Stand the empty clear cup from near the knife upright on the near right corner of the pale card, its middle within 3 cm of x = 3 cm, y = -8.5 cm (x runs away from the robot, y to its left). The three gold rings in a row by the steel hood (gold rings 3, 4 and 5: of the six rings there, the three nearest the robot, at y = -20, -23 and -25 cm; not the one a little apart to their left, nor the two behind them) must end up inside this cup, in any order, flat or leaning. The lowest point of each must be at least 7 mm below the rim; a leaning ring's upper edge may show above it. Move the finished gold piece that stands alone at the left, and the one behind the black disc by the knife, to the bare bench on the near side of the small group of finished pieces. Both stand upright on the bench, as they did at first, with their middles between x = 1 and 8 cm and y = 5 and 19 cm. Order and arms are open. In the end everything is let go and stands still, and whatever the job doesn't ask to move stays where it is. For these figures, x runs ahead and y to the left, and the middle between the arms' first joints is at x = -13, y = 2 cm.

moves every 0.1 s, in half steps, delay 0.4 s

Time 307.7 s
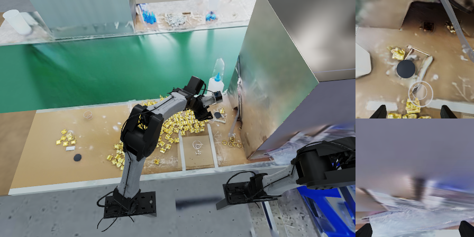C560 R642654316491555583600503509095 L536692371563577513520500402061

L506508499496504498500
L506508501
L502506500
hold
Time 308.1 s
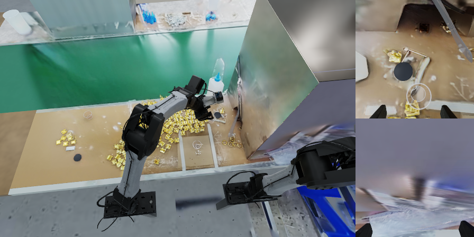C560 R642654316491555583600503509095 L537692370563577510517499401061

hold
hold
hold
L510502501502500498500
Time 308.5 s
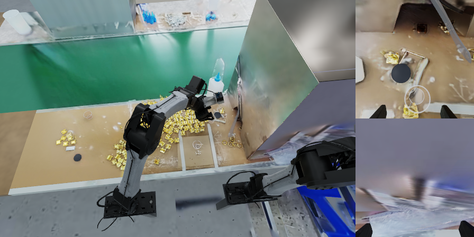C560 R642654316491555583600503509095 L537693370564577508516497401061

L518506500507500495500
L528508499509500493500
L534512498511500491500
L525524493504500496500
L517534490
L509542491496498504500
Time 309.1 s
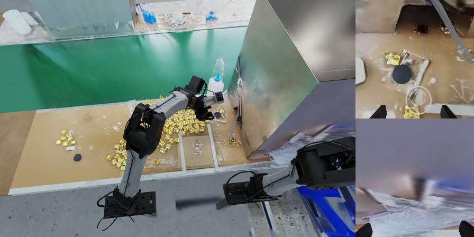C560 R642654316491555583600503509095 L538693371565575510516500401061

L501548490493496505500
L501548488491496505500
L501544488493496505500
L499540488493496505500
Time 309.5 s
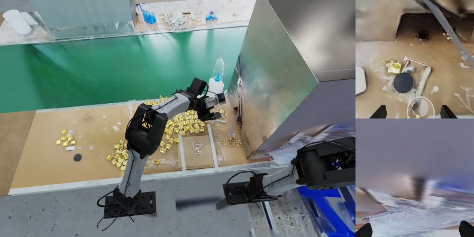C560 R642654316491555583600503509095 L541695371567574511515502401061

L499538488493498505500
L499530488495498506500
L501524488
L501516490
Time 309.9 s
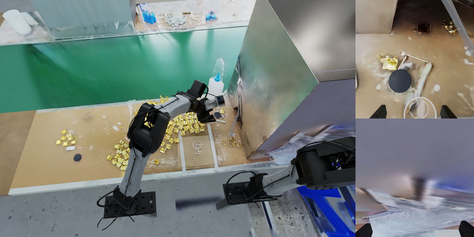C560 R642654316491555583600503509095 L541700371566575509515499401061

L501514490
L501514490
L501514490
L501512492
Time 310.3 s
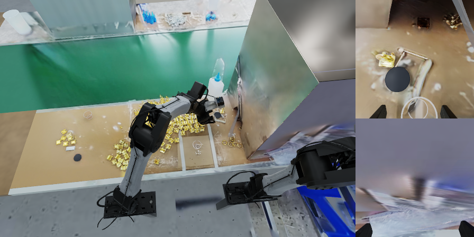C560 R642654316491555583600503509095 L540702370565576508515498401061

L501510494
hold
hold
hold
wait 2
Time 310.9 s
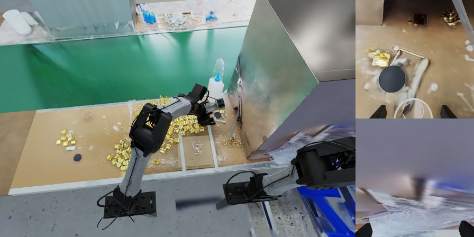C560 R642654316491555583600503509095 L541704369564577508515497401061

hold
L500498500500500500470
L500498500500500500470
L500498500500500500484
L500498500500500500495
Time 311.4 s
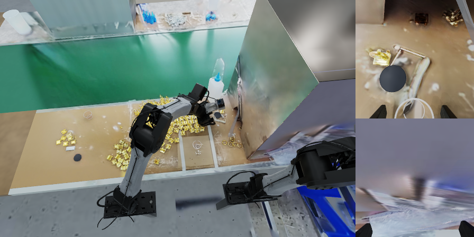C560 R642654316491555583600503509095 L541704369564577509516498401061

L500498500500500498495
L500498500500500500495
L500498500500500500505
hold
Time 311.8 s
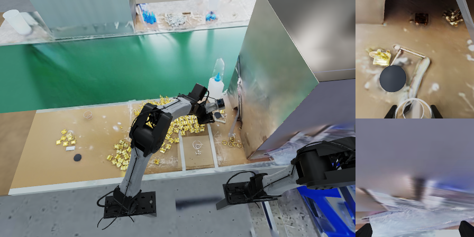C560 R642654316491555583600503509095 L541704369564577509516498401037

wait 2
L502478502502500496500
L502458504505500494500
L500416496504500496500
L499374490
L490370441504500496500
L485382398507500495500
L474426350
L475466338
L476484351
L477484363507494495500
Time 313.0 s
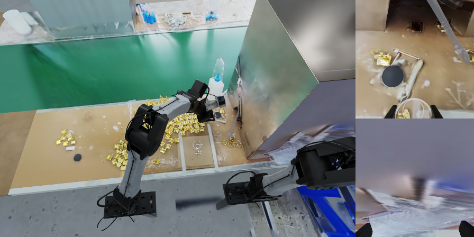C560 R642654316491555583600503509095 L538692362564577509516497401037

L484498388509494493500
L490516406509492491500
L499536454509492491500
L505548488509492491500
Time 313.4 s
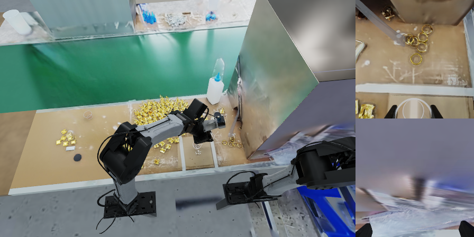C560 R642654316491555583600503509095 L532692331561579503513494401037

L516526518511492489500
L520518524511494489500
L516512520509496491500
L512512515507498493500
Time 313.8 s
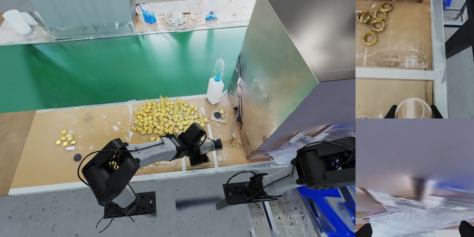C560 R642654316491555583600503509095 L529700316560580503513494401037

L509508511505498494500
L507502509504498496500
L503500506
L501500506
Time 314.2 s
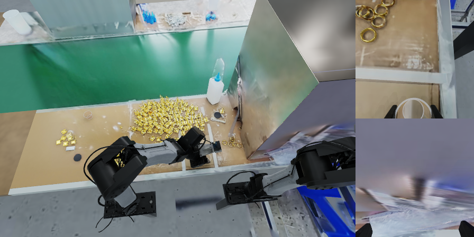C560 R642654316491555583600503509095 L530704317562578507515496401037

L501500506
L501500506
L502500504
hold
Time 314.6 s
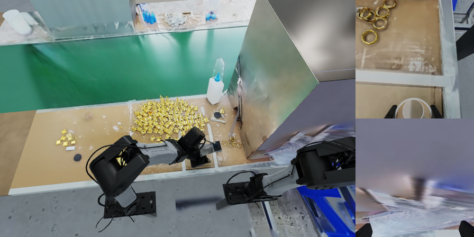C560 R642654316491555583600503509095 L531704318563577508515497401037

hold
hold
hold
L500500500500500500514
L500500500500500500513
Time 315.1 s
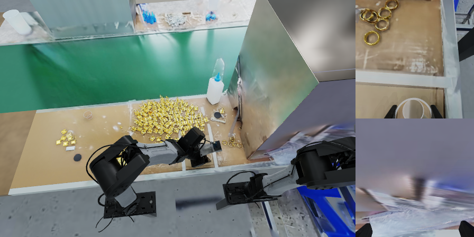C560 R642654316491555583600503509095 L531704319564577509516498401037

L500500500500500500508
hold
hold
hold
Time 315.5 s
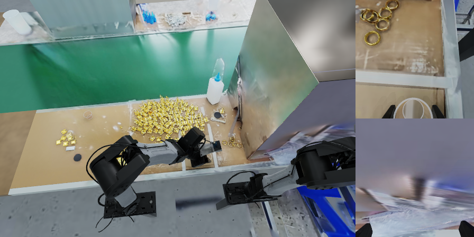C560 R642654316491555583600503509095 L531704319564577509516498401049

L502482502502500496500
L506466503505500492500
L523442513505502492500
L540420520505504494500
L584432545505504494500
L616456561503504494500
L622506559498506502500
L609542552493504507500
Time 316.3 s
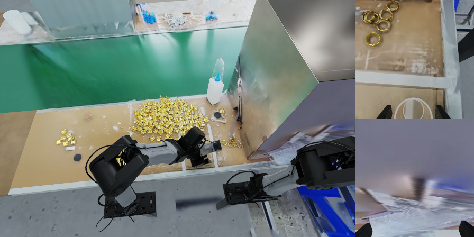C560 R642654316491555583600503509095 L532701320564576509516498401049

L578546539495502508500
L557538528
L535528516
L525520511
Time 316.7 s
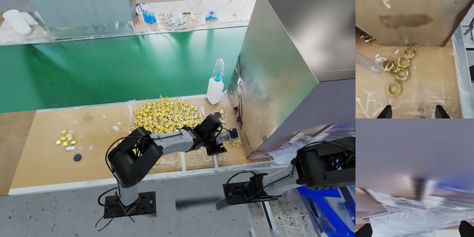C560 R642654316491555583600503509095 L552698331566574509513500401049

L519504508
L519490508505502494500
L517484508503502494500
L515486506503502494500
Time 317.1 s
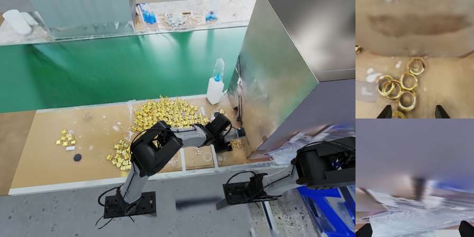C560 R642654316491555583600503509095 L558707334563577507513498401049

L515486506
L515486506
L513488505
L510492501
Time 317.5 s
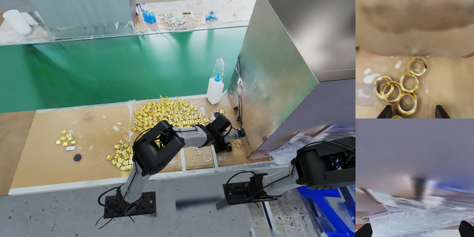C560 R642654316491555583600503509095 L558707334564577507513498401049

L504498498
L500502496
L500502496
hold
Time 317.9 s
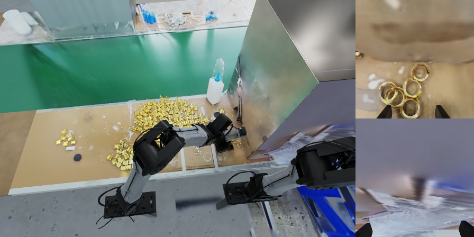C560 R642654316491555583600503509095 L560706335565575508513499401049

hold
hold
hold
hold
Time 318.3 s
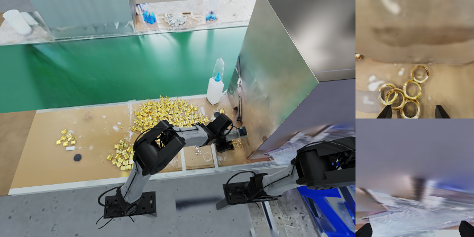C560 R642654316491555583600503509095 L560706335566575508513499401049

L500502496500500502465
L501506492500500502465
L501506494500500502482
L498506498
L494510501
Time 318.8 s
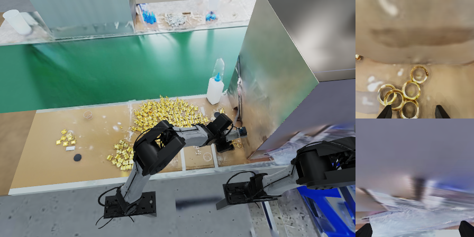C560 R642654316491555583600503509095 L560706335566575507513499401033

L494514501500498504500
L492518501
L492522499497498506500
L490522499497498506500
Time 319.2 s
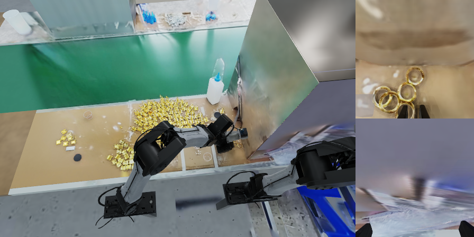C560 R642654316491555583600503509095 L561706334566575507512499401015

L490522499497498506500
L492516499
L492516499497498506500
L490516499497498506500
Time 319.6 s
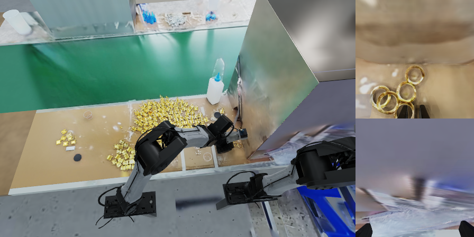C560 R642654316491555583600503509095 L561708334565576506512498401015

L490514499497498506500
L490514499497498506500
L490514499497498506500
L490514499497498506500
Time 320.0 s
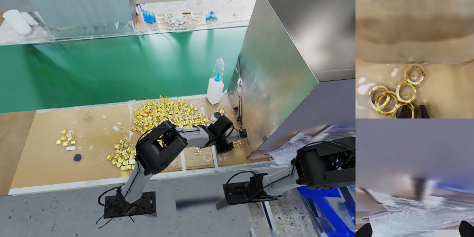C560 R642655316491555583600503509095 L561708334565576506512498401015

L490514499497498506500
L500500500500500500500
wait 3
L500500500500500500495
L500500500500500500495
L500502500500500500495
L498502500500500500495
L498502498500500500495
L498502498500500500495
hold
hold
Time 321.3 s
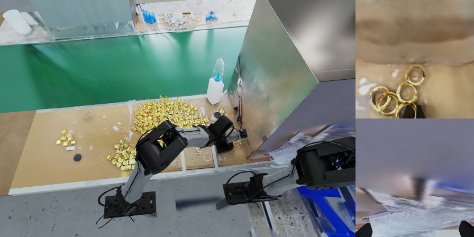C560 R642655316491555583600503509095 L561708334565576506512498401006

hold
L498502500500500500508
hold
L498478500
L498456500502500496500
L475416487500498500500
L452378475500496504500
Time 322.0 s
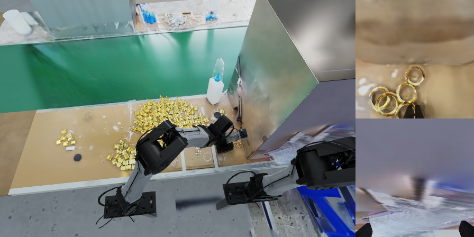C560 R642655316491555583600503509095 L561708334565575506512498401005

L411374452
L386384441505498494500
L371432432
L376466438
L414482461505500494500
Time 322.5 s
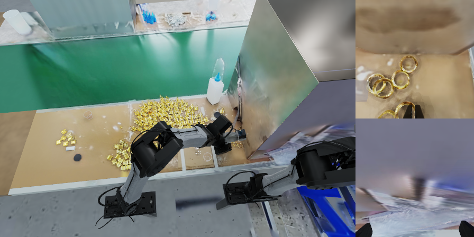C560 R642655316491555583600503509095 L555700330562578505512497401005

L446482478507502491500
L486470497509504487500
L503464506510504485500
L515456514510504485500
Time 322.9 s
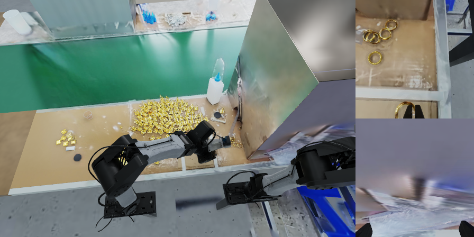C560 R642655316491555583600503509095 L532697317560580505514495401005

L517454514510504483500
L515456512510502485500
L515456512510502485500
L513460511509502487500
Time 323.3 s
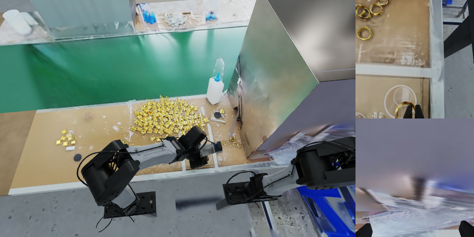C560 R642655316491555583600503509095 L529699315559581504514495401005

L509474507505502490500
L506488505
L504496502
L502496502
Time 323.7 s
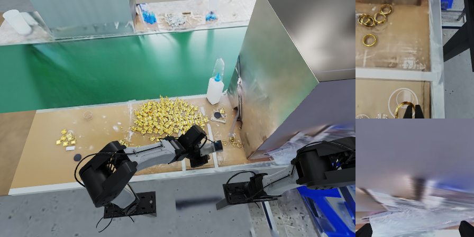C560 R642655316491555583600503509095 L530695316563578506513497401005

hold
hold
hold
hold
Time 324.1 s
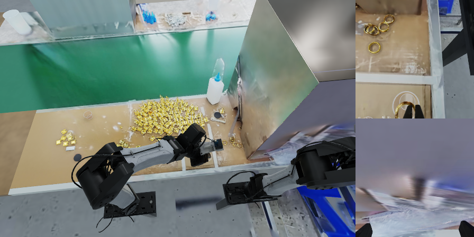C560 R642655316491555583600503509095 L530694316564576506512497401005

hold
hold
hold
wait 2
L502512502502500498500
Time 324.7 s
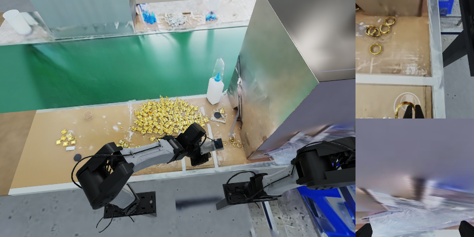C560 R642655316491555583600503509095 L531693317565576506512498401005

L505520507507500495500
L504530504504500496500
L496544500500500502500
L490550495495500508500
L489548493493500509500
L491538493495500508500
L491532493495500506500
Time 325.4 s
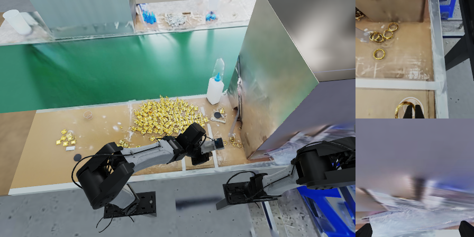C560 R642655316491555583600503509095 L532693318567574508512500401005

L491528493
L491528493
L491528493497500506500
L491528493497500506500
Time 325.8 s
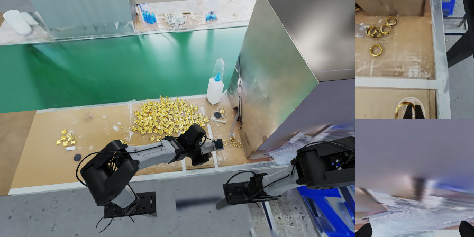C560 R642655316491555583600503509095 L532696318566575507512499401005

L491526493
L494516495
L498506498
hold
hold
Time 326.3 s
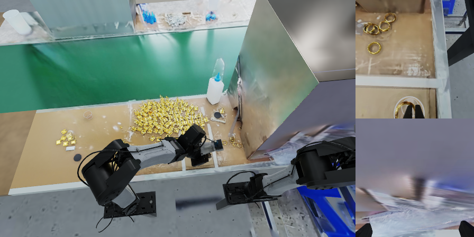C560 R642655316491555583600503509095 L531698317564576506513498401005

hold
hold
L498502500500500500514
L498502500500500500510
